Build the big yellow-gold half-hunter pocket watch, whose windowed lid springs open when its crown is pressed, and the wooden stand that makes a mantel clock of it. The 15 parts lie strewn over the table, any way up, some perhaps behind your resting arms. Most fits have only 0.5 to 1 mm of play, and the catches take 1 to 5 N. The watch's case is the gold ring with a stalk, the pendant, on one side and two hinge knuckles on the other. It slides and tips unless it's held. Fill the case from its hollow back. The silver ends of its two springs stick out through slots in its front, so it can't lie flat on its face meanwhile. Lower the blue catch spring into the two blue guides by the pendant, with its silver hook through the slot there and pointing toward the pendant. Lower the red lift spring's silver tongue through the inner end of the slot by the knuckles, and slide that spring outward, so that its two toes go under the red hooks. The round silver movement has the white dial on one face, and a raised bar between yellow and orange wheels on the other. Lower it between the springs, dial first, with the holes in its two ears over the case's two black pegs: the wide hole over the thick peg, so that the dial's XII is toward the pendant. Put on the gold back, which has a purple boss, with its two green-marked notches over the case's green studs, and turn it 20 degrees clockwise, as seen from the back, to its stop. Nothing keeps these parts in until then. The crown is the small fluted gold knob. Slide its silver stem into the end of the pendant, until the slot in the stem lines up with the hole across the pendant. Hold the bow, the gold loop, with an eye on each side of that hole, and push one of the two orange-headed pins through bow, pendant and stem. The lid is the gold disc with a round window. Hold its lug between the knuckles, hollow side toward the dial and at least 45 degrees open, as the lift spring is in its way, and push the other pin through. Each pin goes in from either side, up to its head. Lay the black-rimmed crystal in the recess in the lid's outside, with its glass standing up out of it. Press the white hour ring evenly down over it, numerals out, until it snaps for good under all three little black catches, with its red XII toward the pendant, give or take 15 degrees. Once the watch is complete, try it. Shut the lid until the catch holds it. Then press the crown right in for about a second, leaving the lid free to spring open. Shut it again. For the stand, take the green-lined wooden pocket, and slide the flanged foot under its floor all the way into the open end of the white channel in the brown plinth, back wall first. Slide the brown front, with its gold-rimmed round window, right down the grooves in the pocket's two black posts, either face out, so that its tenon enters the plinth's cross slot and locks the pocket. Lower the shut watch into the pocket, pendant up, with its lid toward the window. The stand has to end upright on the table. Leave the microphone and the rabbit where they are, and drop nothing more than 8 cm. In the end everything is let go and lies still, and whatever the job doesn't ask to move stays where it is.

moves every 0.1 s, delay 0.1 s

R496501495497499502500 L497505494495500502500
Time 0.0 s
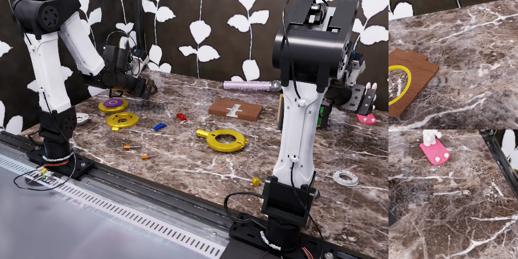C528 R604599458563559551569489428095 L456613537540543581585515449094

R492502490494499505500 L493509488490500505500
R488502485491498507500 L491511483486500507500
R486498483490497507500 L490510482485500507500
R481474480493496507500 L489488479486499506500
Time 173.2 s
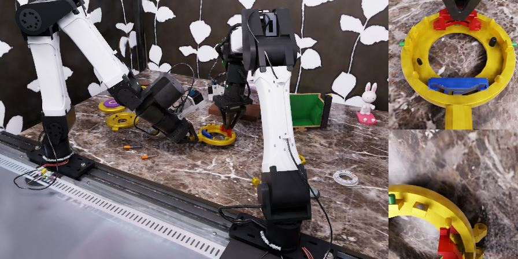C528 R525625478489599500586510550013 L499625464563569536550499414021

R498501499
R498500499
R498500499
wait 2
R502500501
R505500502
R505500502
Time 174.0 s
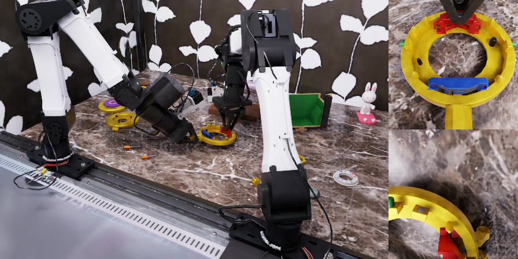C528 R524625478489599499586510551013 L499625464563569536550499414021

R506501502
R507501503
R508501504
R509501504
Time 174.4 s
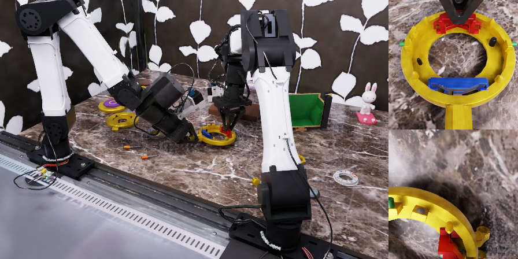C528 R524625478489599498586511551013 L499625464563569536550499414021

R509501504502500500490
R511501505
R510501505
R509501505
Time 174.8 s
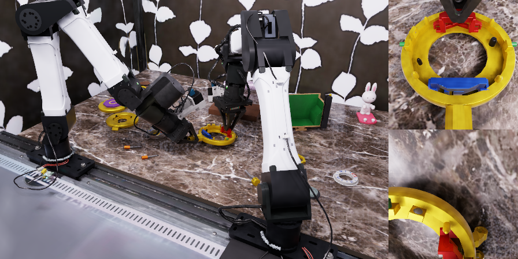C528 R525625478489599498586511550013 L499625464563569536550499414021

R508501504
R508501504
R508501504
R507501504
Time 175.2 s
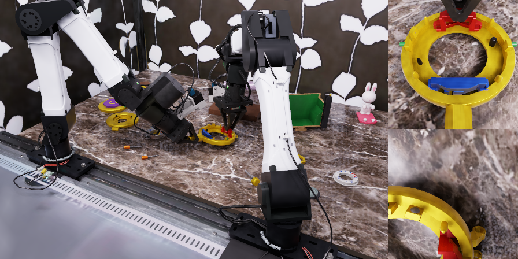C528 R525625478489599498586511551013 L499625464563569536550499414021

R505501503
R504501502
R504501502
R504501502
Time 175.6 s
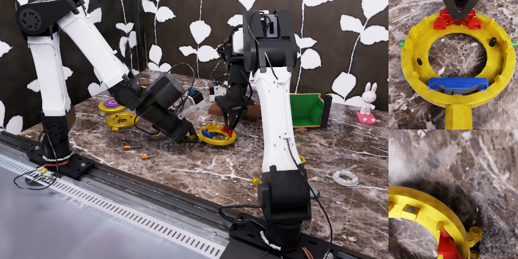C528 R526625479487599499585512551013 L499625464563569536551499414021

R503501501
R503501501
R503501501
R503500501
R503500501
R503500501
R503500501
R503500501
R503500501
R503500501
R500500500
R497500499500499500490
R498500499
R498500500
R498500499
R498500499
R498500500
R498500500
R498500499
R498500500
R498500499
R498500500500499500516
R498500500500499500516
R498500499500499500514
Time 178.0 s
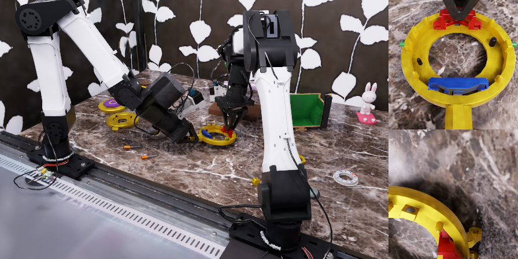C528 R526626479488599500585510551021 L499625464563569536550499414021

R494499496
R493499496498500502500
R494498496498500502500
R495499496
R496498496
R496498496
R497498497
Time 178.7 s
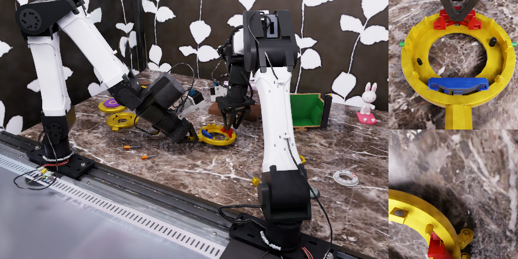C528 R527626480489599500585509552028 L499625464563569536551499414021

R497499498
R497499500
R497499501
R498499501
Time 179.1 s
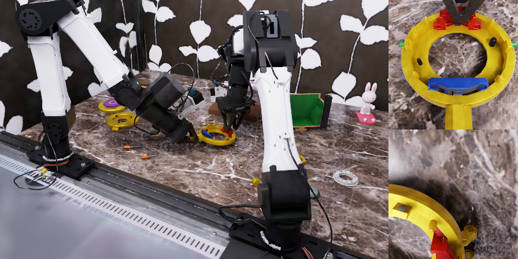C528 R527626479489599499585510551028 L499625464563569536551499414021

R498499502
R499499502
R499499502
hold
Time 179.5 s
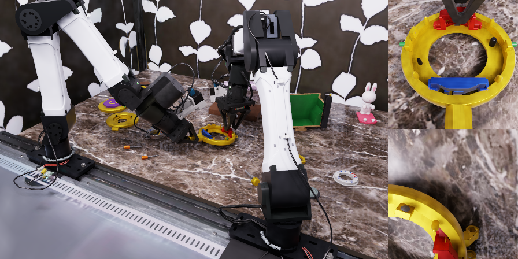C528 R526626479488599499585511551028 L499625464563569536551499414021

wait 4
R499499500
R499497500501499500500
R499493500502499500500
R500490500503500500500
R501484500504500501500
R502478500505500501500
R501475505510499503500
R500474510515499505500
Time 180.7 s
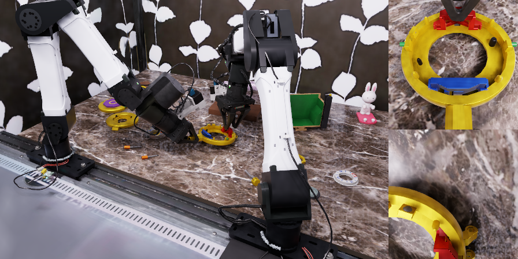C528 R526624479488599500585510551028 L499625464563569536551499414021

R499476514518498506500
R498480518520497507500
R502484511522496509500
R507486501524496511500
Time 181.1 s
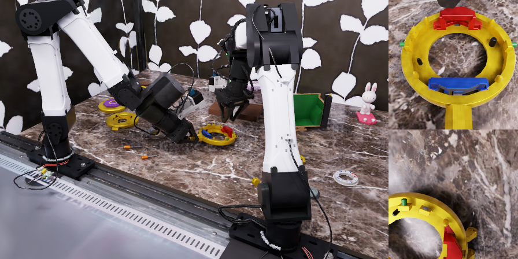C528 R524620481482598512584509554028 L499625464563569536551499414021

R511485494526496512525
R510480497529496513525
R507479502531495514513
R506480502532495514500
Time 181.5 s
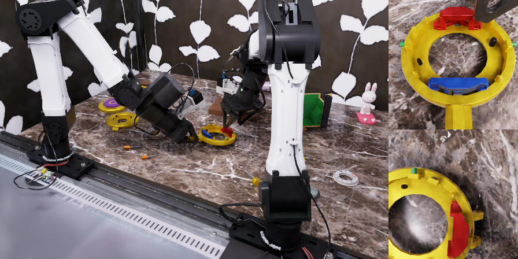C528 R527620474471592527583510555052 L499625464563569536551499414021

R506481501532494513500
R506481499532494513500
R506478500533494513500
R506477499534494512500
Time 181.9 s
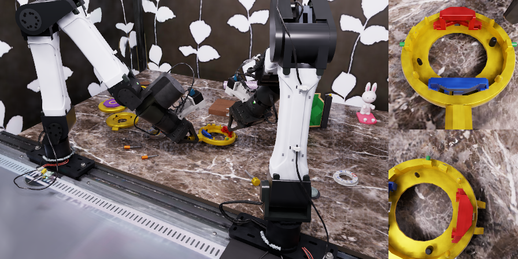C528 R530620469458579545580509559052 L499625464563569536551499414021

R505476500531494510500 L503498497500505499490
R503476502528494508500 L506496495500510498490
R503476504526495506500 L509494493500515497490
R503478501524495505500 L512491491499518496490
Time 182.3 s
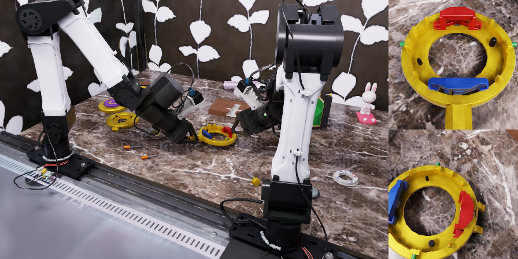C528 R531618467449563558578507562052 L499625464564569534548499412021

R506479495526495506500 L510488495499522495490
R508478491529495508500 L509485499499526493490
R509477487532495509500 L508482504499528491490
R508474487534494509500 L510480503499530490490
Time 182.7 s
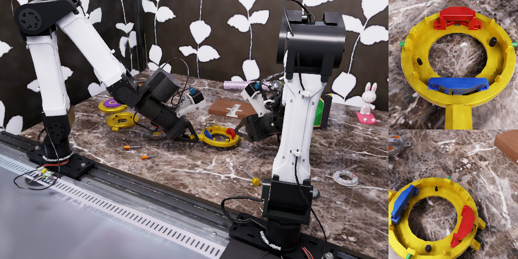C528 R533617463443548567577503564052 L499625466569569522533497406021

R507488486523497507500 L513478500500531488490
R507505484510500506500 L514476498500532487490
R504505487505501503500 L514478494500527488490
R502500492504500501500 L515479496500527488490
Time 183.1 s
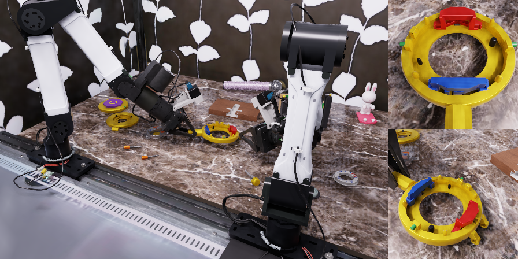C528 R536618459439533572577501564052 L499624471575566507514495401021

R501495496505500500500 L516480498499528487490
R502495498504500500500 L515483503499530487490
R502496497504500500500 L512486504498531488490
R502497497503501500500 L510488500497533489490
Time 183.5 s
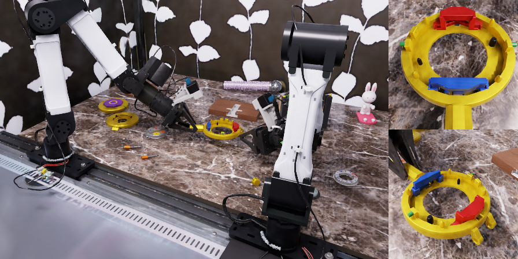C528 R536618458439531573576501564052 L501622475579561492494494400021

R501498497 L507490497496534490490
R500499498 L505492496495534490490
L502494495494533490490
L499496493493533490490
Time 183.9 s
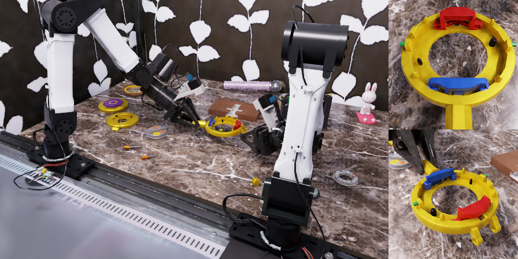C528 R536618457439529574577499564052 L503622481578557474471496404021

L497497492492533490490
L495497492490532491490
L493496491488531491490
L495495492488526491490
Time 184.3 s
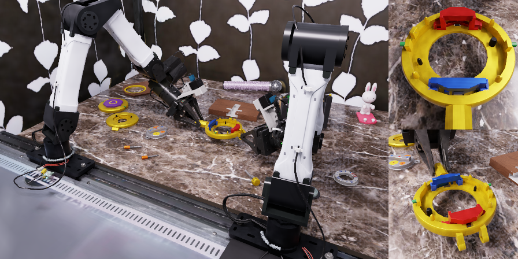C528 R536617457439529574577499564052 L505625486570555455447499415021

L496494491487521492490
L498491490486516493490
L499489491486512494490
L499487491485508494490
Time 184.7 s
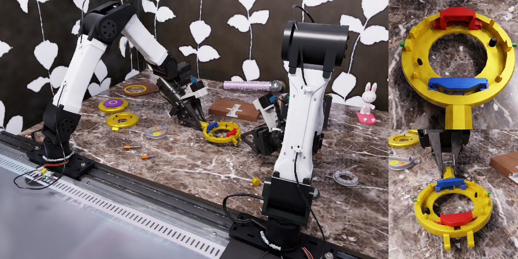C528 R536617457439529574577499564052 L506628490562554443431503428021

L499487492485506495490
L499487492484505495490
L501488493484504496490
L501487493484503496490
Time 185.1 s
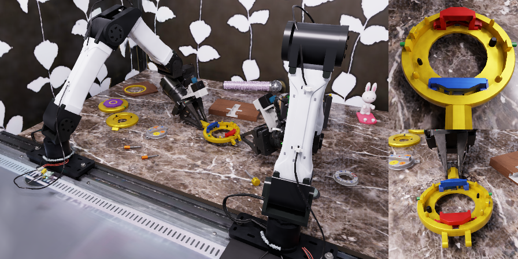C528 R536617457439529574577499564052 L507629492559554440426506433021

L500487492484502496490
L499485490484501497490
L498485488483500497490
L498484487483499498490
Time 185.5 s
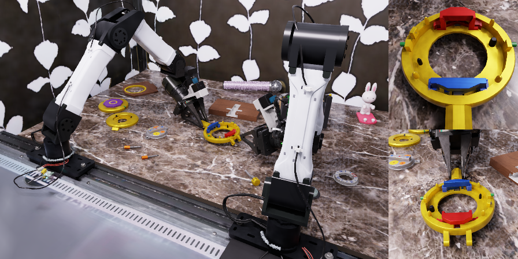C528 R536618457439529574577499564052 L508629493558553438424507435021

L499485488483499498490
L499485488483499498490
L499486489485499498490
L499486490487499498490
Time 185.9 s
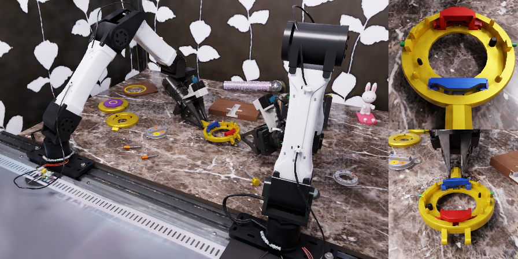C528 R536618457439529574577499564052 L508629493557551436424504435021

L500487491489499498490
L501489493492499498490
L501493496495499498490
L501497498
